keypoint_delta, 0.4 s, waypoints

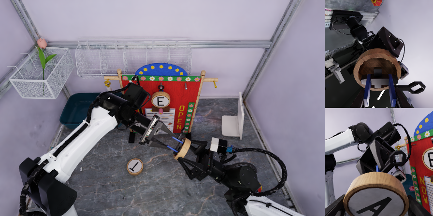R 81 512 270, -86 -34 39, 32 24 92, 77. L 35 487 288, 87 36 -35, 50 -57 66, 38. Camera 817, 1 75 67, 100 -2 0

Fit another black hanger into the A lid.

R499493500506497513497489488 L501501499493508489506491507
